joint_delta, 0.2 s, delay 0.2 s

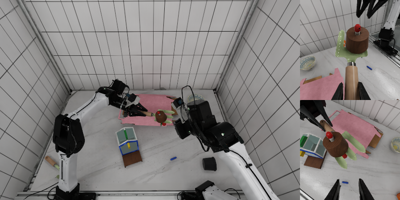R joints 27 59 77 -62 -1 -5, 244 -179 318, 63 34 -70, 52 -85 5, 28. L joints -24 120 108 -55 73 74, 349 -26 249, -27 -93 -25, -95 30 -12, 23. Camera -130 -64 898, 66 1 -75, 0 -100 -1

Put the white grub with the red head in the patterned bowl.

R496573580543392313499 L500500500500500500477
